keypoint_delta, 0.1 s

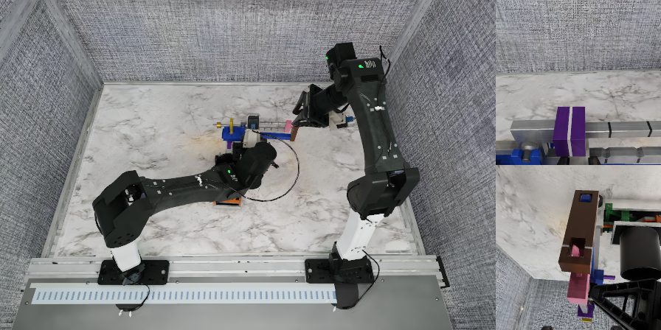R 146 643 507, -54 83 16, -12 12 -99, 35. L 25 705 502, 4 23 97, 100 0 -4, 12. Camera 923, 2 87 48, 100 -2 0

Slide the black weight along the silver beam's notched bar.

R500500500499500495500499504 L502500500498500499508500499
